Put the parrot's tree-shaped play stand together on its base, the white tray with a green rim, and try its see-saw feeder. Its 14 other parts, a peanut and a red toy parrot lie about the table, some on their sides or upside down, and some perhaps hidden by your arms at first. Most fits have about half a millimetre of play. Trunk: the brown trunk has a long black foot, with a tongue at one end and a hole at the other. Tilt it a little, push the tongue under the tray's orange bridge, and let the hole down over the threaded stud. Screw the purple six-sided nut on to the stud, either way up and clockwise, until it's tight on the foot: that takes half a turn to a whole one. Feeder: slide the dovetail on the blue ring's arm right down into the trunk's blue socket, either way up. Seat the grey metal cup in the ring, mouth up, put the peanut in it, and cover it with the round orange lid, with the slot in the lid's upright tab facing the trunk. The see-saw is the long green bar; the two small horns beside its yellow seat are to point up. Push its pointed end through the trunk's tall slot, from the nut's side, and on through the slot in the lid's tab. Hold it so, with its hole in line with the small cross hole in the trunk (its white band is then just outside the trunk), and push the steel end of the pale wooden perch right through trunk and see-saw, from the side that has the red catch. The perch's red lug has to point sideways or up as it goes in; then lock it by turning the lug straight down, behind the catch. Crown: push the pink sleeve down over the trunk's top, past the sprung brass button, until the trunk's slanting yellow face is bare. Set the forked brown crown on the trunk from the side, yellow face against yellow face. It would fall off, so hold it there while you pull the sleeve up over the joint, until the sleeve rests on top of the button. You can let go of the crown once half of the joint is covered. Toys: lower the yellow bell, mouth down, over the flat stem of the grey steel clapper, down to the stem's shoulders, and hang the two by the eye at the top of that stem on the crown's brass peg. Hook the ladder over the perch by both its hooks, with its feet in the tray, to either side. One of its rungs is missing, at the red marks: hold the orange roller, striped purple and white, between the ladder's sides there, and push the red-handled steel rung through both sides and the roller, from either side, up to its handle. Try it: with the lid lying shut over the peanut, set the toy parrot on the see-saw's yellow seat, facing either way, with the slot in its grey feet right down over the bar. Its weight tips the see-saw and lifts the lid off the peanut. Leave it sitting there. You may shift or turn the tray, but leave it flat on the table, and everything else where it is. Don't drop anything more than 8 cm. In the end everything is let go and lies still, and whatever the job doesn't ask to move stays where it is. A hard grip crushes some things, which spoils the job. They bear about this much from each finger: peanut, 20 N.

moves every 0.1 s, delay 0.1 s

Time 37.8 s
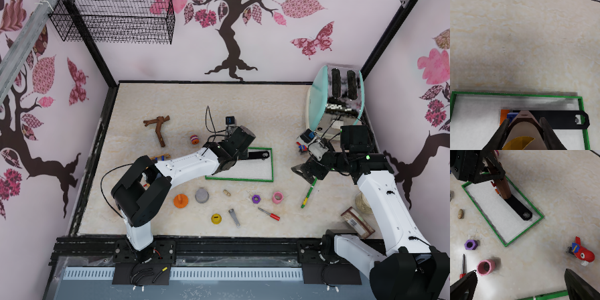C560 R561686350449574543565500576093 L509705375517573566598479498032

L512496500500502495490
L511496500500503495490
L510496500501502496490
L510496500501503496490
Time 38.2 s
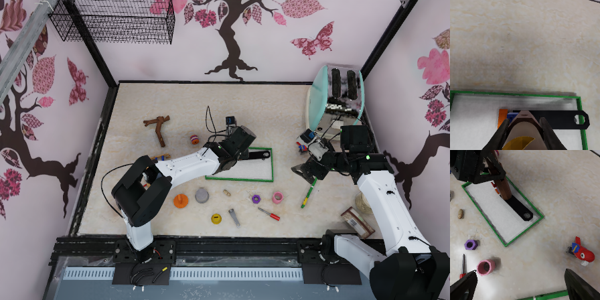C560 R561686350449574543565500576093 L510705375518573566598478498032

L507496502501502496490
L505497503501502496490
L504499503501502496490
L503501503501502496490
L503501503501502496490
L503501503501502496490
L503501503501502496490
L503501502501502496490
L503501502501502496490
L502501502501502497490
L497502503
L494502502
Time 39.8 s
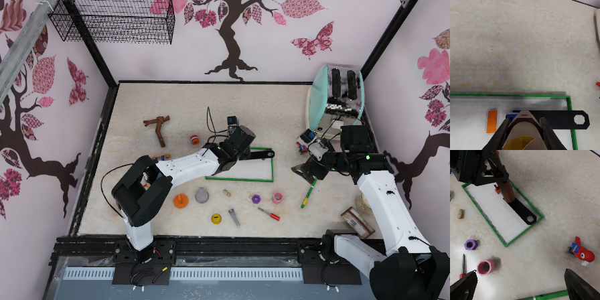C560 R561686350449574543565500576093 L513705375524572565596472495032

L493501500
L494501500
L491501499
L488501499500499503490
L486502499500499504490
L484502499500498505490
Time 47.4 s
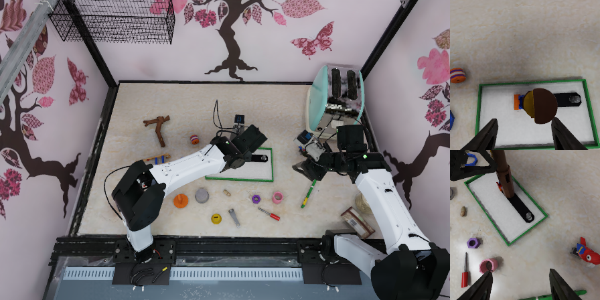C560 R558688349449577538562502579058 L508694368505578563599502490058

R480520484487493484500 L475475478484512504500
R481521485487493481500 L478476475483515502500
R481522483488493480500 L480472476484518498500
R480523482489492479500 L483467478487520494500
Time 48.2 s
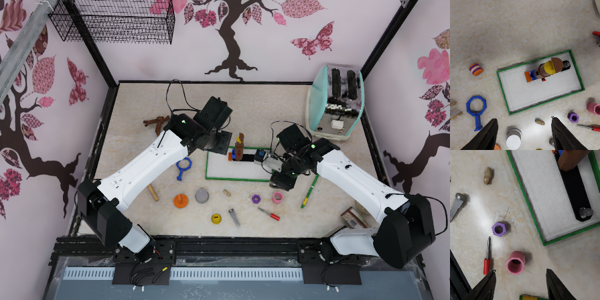C560 R539701338472596507539504592054 L492674360523587544593493464058

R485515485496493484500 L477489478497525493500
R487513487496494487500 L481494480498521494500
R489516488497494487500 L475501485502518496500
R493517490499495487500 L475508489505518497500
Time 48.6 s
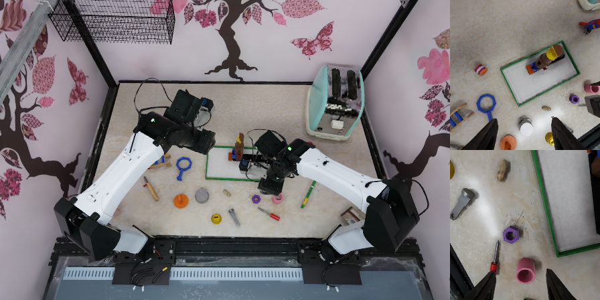C560 R533705335482598502531504595054 L483670358534585540587488452058

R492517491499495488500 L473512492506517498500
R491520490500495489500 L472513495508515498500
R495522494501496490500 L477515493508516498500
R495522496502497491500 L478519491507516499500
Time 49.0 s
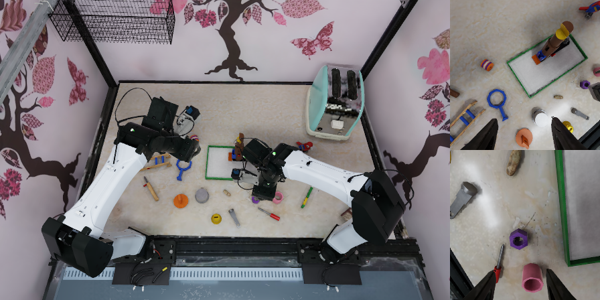C560 R529711331493600499525503597054 L471674355539584538580491440058

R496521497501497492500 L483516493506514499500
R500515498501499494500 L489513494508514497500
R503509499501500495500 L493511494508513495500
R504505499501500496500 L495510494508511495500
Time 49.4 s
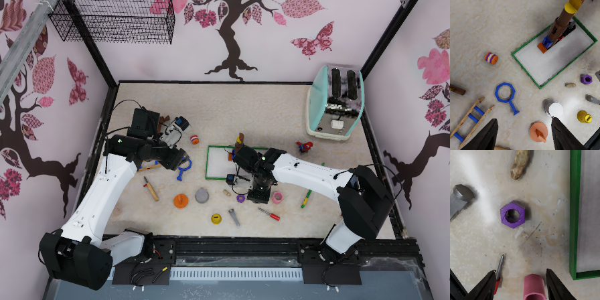C560 R527716331497600500522501598054 L463681352541583538574495433058

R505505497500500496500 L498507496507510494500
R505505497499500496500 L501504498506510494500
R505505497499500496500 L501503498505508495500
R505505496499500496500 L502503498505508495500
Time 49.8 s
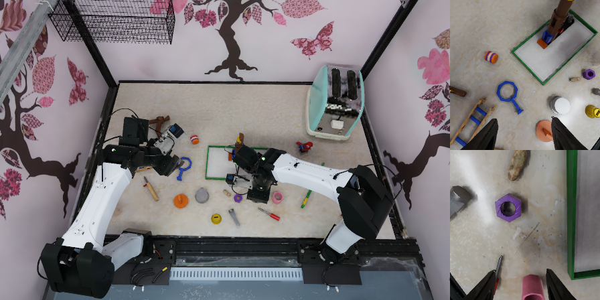C560 R527716331498600501522500598054 L459685351545580540570497428058

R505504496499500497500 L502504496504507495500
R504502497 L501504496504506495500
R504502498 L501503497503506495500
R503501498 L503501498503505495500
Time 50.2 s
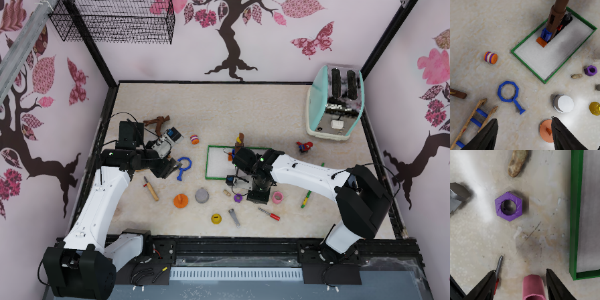C560 R527717330500600501522499598054 L457687350547578541567498426058

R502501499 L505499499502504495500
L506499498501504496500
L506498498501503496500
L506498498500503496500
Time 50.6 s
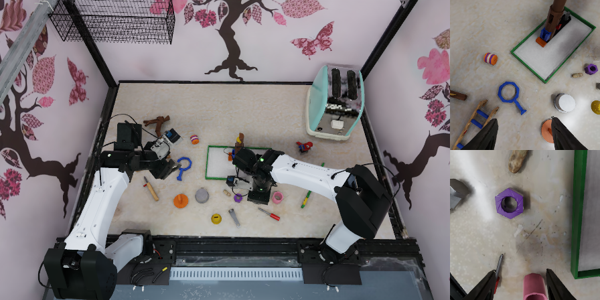C560 R528717330500600500522500598054 L457687350549577541565499424058

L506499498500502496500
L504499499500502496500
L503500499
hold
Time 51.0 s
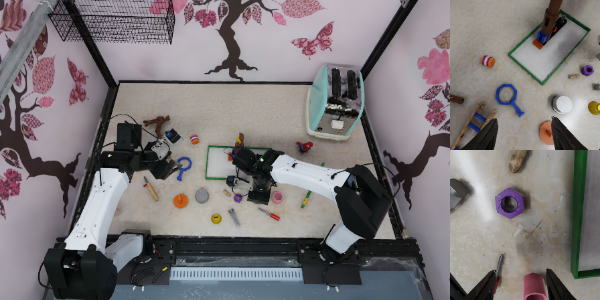C560 R528717330501600500522500598054 L458687350552575541564497423058

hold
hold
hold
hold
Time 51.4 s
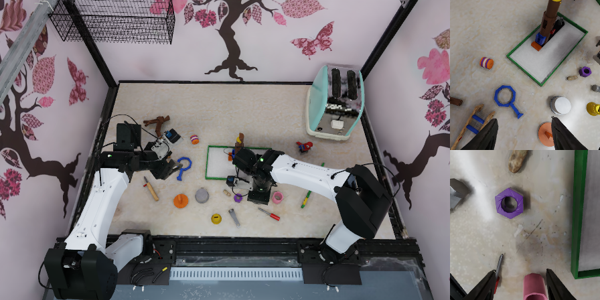C560 R528717330501600500522500598054 L459686350553575540563497423058

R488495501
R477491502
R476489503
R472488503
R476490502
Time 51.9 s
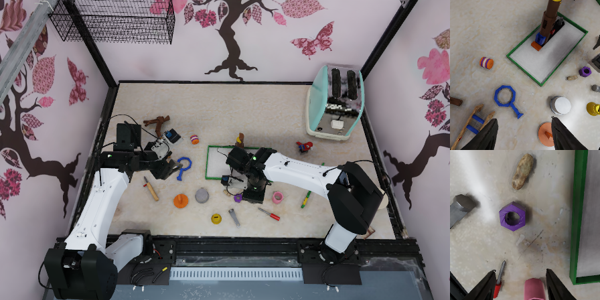C560 R523717331502600499521500598054 L459687350553575540563497423058

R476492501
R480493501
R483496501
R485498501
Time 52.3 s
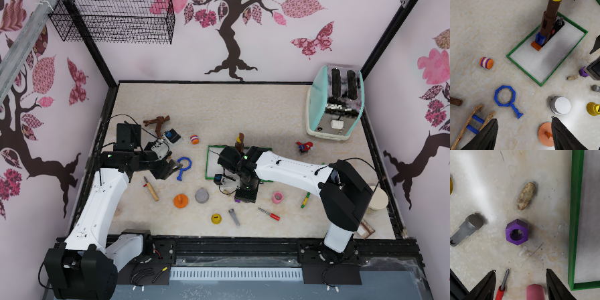C560 R518716331502600499521500598054 L459687350553575540563497423058

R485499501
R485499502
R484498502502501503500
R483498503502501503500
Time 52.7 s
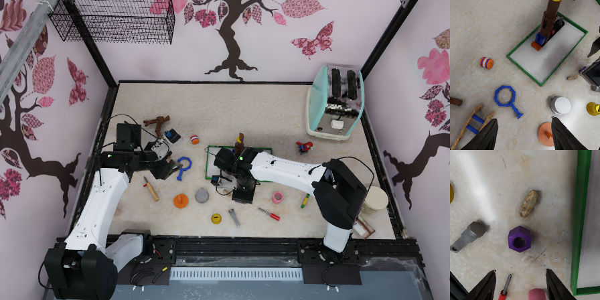C560 R516717330503600498522501598054 L459687350553575540563497423058

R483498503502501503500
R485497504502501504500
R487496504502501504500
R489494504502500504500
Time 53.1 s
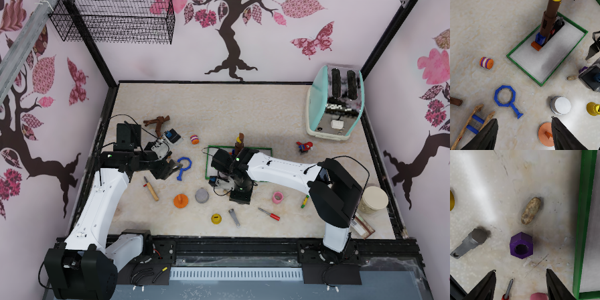C560 R514719330504600498522501597054 L459687350553575540563497423058

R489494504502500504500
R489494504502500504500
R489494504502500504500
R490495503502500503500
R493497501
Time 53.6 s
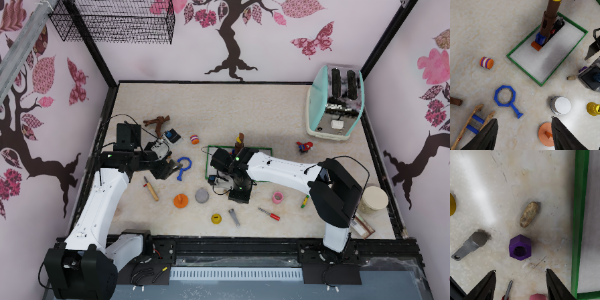C560 R513718331502600499523500597054 L459687350553575540563497423058

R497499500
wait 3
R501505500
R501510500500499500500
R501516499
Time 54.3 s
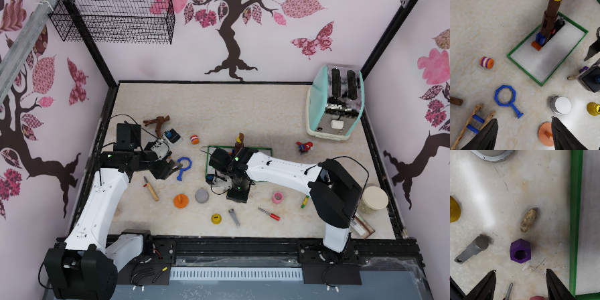C560 R511717331500600501523499597054 L459687350553575540564497423058

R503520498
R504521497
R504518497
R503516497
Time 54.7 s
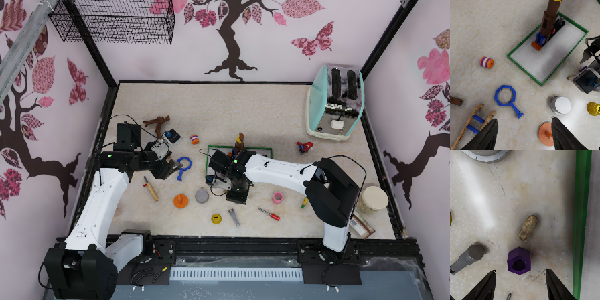C560 R511721332499600501523499597054 L459687350553575540564497423058

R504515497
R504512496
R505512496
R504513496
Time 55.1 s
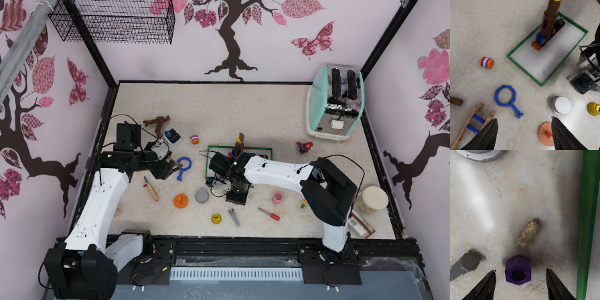C560 R510724332499600501522499597054 L459687350553575540564497423058

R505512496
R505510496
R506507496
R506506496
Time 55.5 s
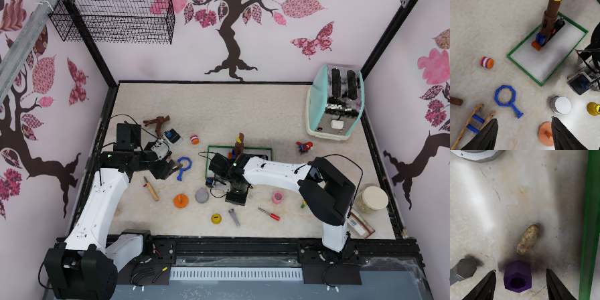C560 R510726332499600501522499597054 L459687350553575540564497423058

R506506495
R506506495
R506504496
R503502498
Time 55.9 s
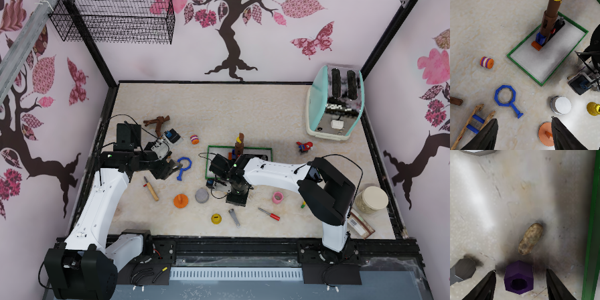C560 R511727331500600501522499597054 L459687350553575540564497423058

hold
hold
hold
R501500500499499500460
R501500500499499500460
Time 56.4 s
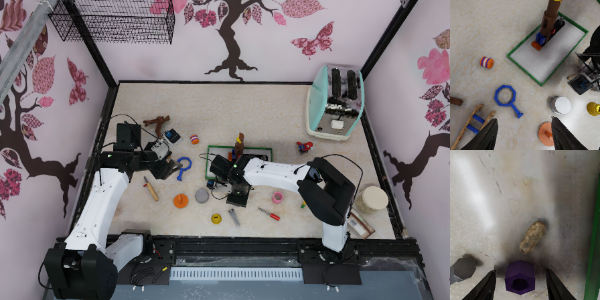C560 R511727331500600500522499598048 L459687350553575540564497423058

R501500500499499500460
R501500500499500500473
R501500500499500500473
R501500500499500500473
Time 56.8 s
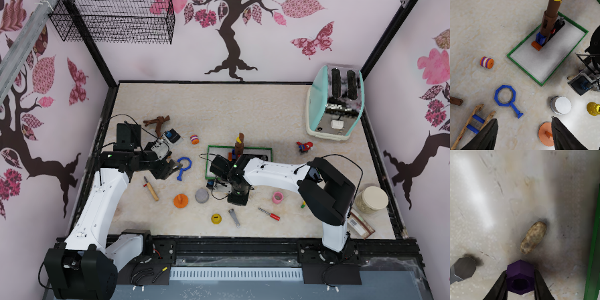C560 R511727331500600500521500598027 L459687350553575540564497423058

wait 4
R500497499
R500493500500500500490
R501487500
R502481501
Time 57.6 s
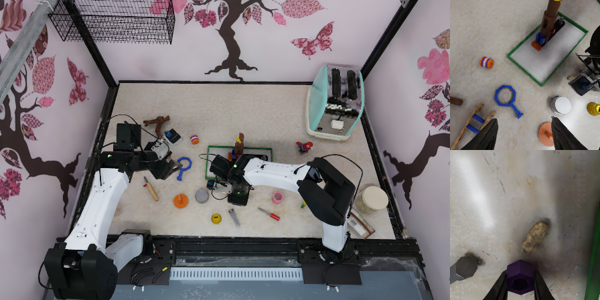C560 R512727330500600499521501598027 L459687350553575540564497423058

R508472501502502501490
R513465501503504502490
R523460505504508503490
R533461508504513502490
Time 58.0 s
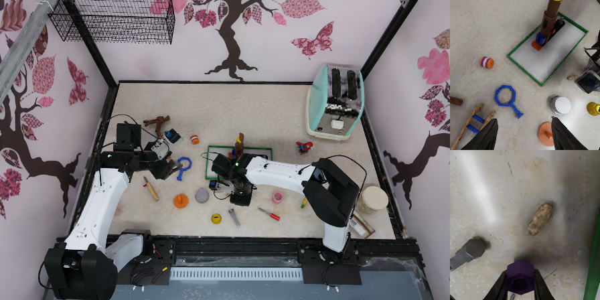C560 R514723329502600497522502598027 L459687350553575540564497423058

R531472507503512501490
R531478514502514500490
R529481521502515500490
R529481526503516500490
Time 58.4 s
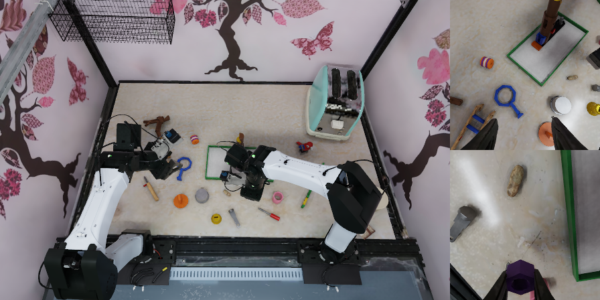C560 R523715332500600498533502594027 L459687350553575540564497423058

R529480530504515500490
R526479533504514500490
R520480532505512501490
R519480536506510501490
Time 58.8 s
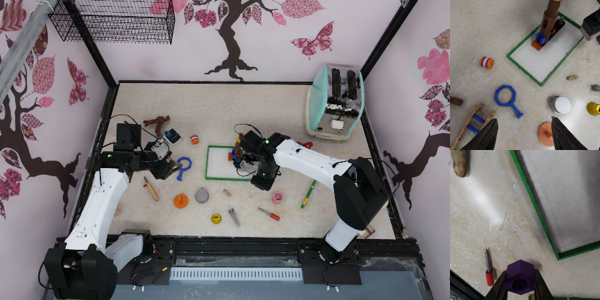C560 R533713340501600496548503588027 L459687350553575540564497423058

R519483537505509500490
R520485540504506500490
R520488542504504499490
R517492539503501498490
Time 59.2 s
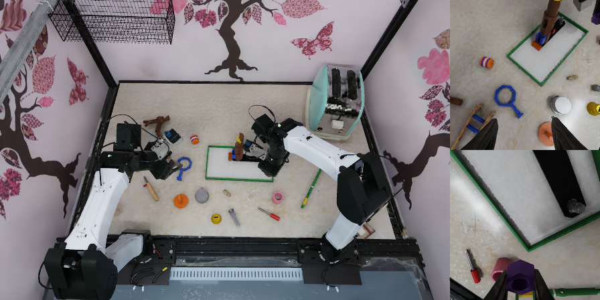C560 R539709350499600498557502582027 L459687350553575540564497423058

R515493538503499498490
R510496538503498498490
R506498538503498498490
R496503533503498498490
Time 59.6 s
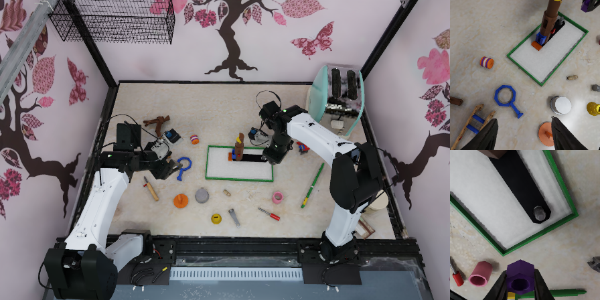C560 R543709360499600497559503581027 L459687350553575540564497423058

R490506528504498498490
R491504519504498498490
R491505515504499499490
R490505514505499499490
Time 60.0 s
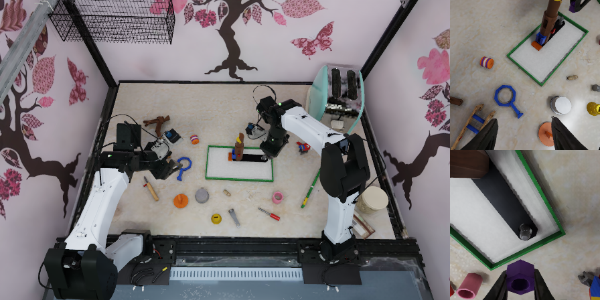C560 R542712368500600496558504581027 L459687350553575540564497423058

R487506515505499499490
R488504514506500499490
R491503513506500500490
R494502512506501500490
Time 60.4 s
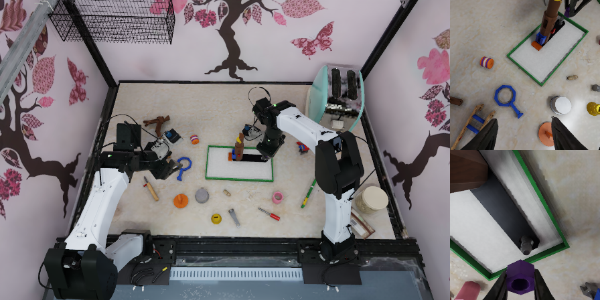C560 R539716369500600495557504582027 L459687350553575540564497423058

R496504510506501500490
R497506508505501499490
R498509506504501499490
R498508506503501498490
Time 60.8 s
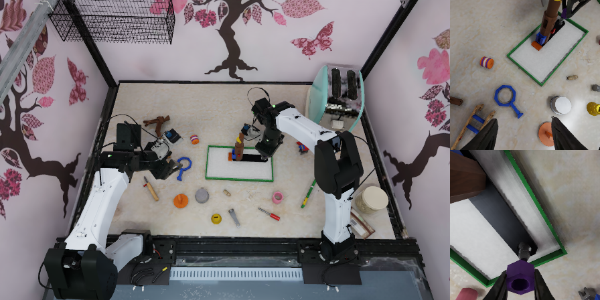C560 R538717371499600497556503582027 L459687350553575540564497423058

R498506505503501498490
R498503505503501498490
R498500505504501499490
R499500505504501499490
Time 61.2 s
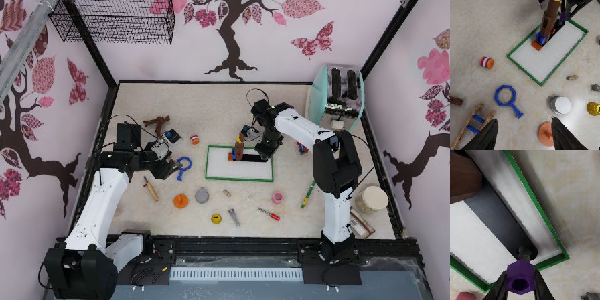C560 R538719371499600497557503582028 L459687350553575540564497423058

R499500505504501499490
R499500505504501499490
R499500505504501499490
R499500505504501499490
R498500504504501499490
R498499503504501499490
R498499503504501499490
R498499503503501499490
R498499503503500500490
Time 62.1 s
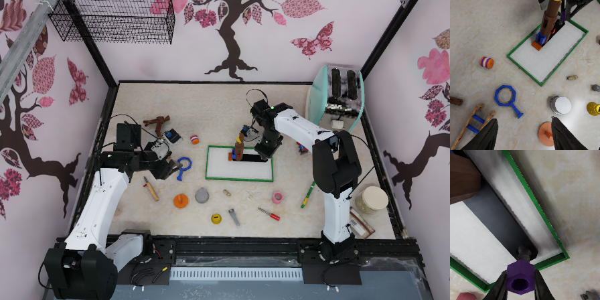C560 R538719371500600497557502582028 L459687350553575540564497423058

R498499503503500500490
R498499504503500500490
R498499504503500500490
R498499504504500500490
R498499504503500500490
R499499503
R499499503
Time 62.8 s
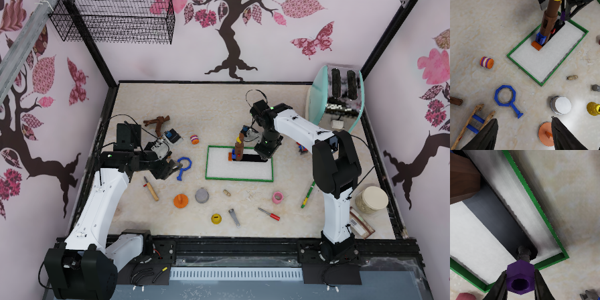C560 R538719371501600498557501582028 L459687350553575540564497423058

R499499503
R499499502
R500498501
R501497500
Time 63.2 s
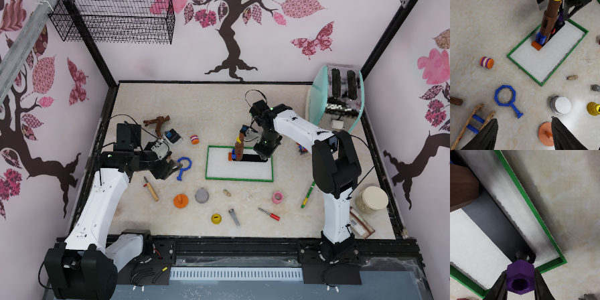C560 R537719372500600500557500582028 L459687350553575540564497423058

R502497499
R502497499
R501497499
R501498499
R501497499
R501496500
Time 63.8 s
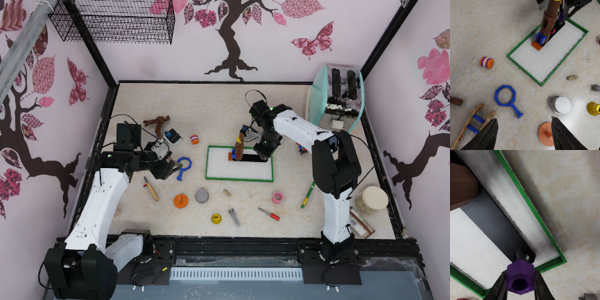C560 R538719372501600500557500582028 L459687350553575540564497423058

R501498500
R500499501
R500500502
R500501502
R500502502
R500503502
R500503502
R500503502
R500503502
R500503502
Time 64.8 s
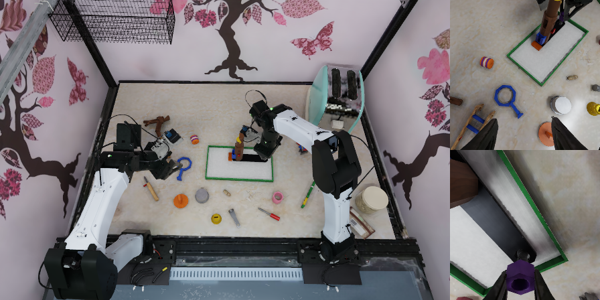C560 R538720371501600499557500582028 L459687350553575540564497423058

R500503501
R500502501
hold
hold
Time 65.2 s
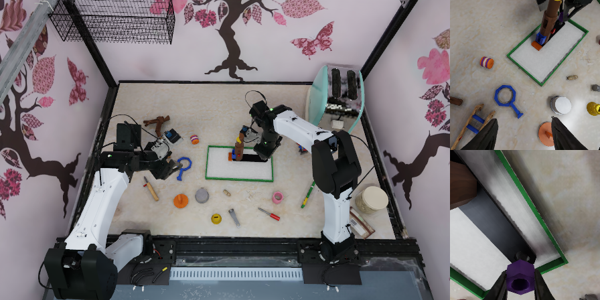C560 R538720372500600500557500582028 L459687350553575540564497423058

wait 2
R500502500
R500503500
R500505500
R500507500
R500509500
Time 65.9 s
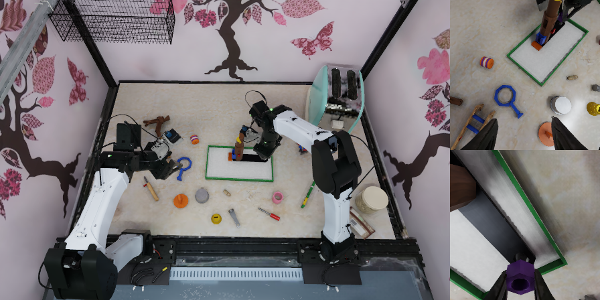C560 R537720372500600501557499582028 L459687350553575540564497423058

R500510500
R500509500
R500508500
R500507500
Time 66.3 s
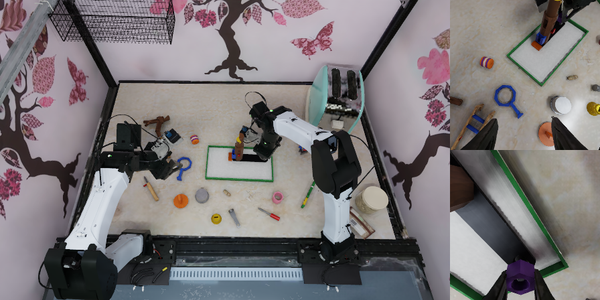C560 R537721372500600501557499582028 L459687350553575540564497423058

R500507500
R500507500
R500507500
R500506499
R500504500
R500504500
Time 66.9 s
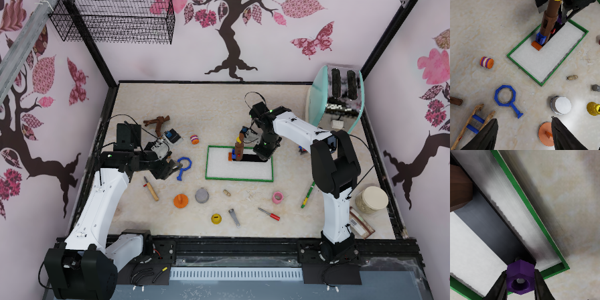C560 R537722372500600501557499582028 L459687350553575540564497423058

R500504500
R500504500
R500504500499509500490
R500505500499517500490
R500505500499538500490
R500505499499557500490
R500506499499571500490
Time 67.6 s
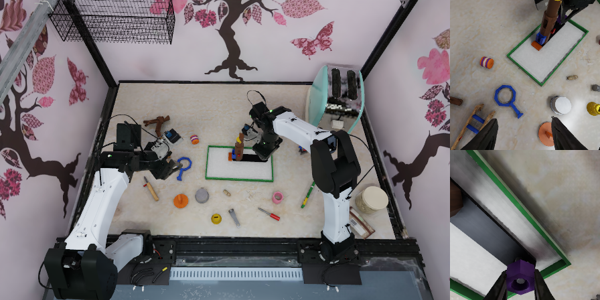C560 R537722372500600501572499569028 L459687350553575540564497423058

R501506499499578500490
R501506499499582500490
R501506499499583501490
R501506499499584501490
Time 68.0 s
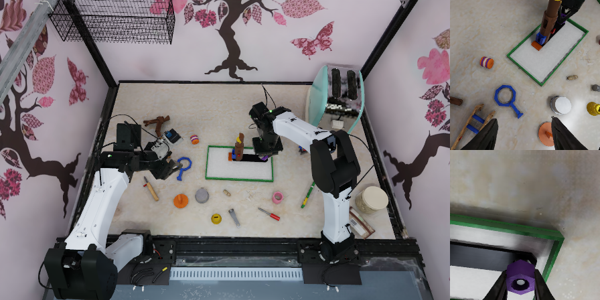C560 R537722372500600501600500505028 L459687350553575540564497423058

R501506498498585500490
R501506498498585500490
R501506498498585501490
R500506499499579501490
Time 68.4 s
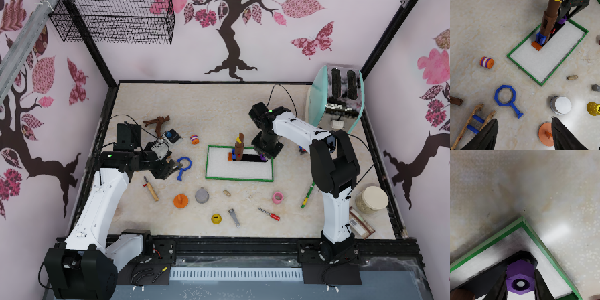C560 R537723371500600501573500432028 L459687350553575540564497423058

R500506499499574501490
R500506499499552500490
R500505499499532500490
R500505499499517500490
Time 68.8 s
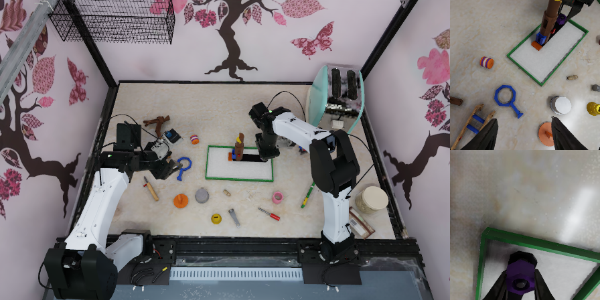C560 R537723371500600501519501402028 L459687350553575540564497423058

R500505499499509500490
R500505499499505500490
R500505499499503500490
R500505499
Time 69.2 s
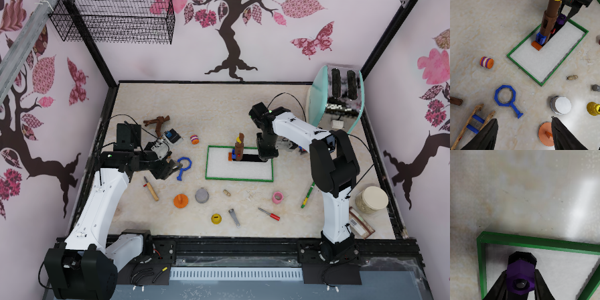C560 R537723371500600501510501401028 L459687350553575540564497423058

R500505499
R500505499499501500516
R500505499499501500516
R500505499499501500514
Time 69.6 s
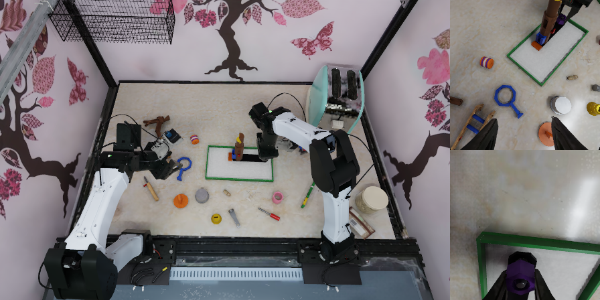C560 R537724372500600500510500400034 L459687350553575540564497423058

R501499497
R501493499
R501492499
R501493499
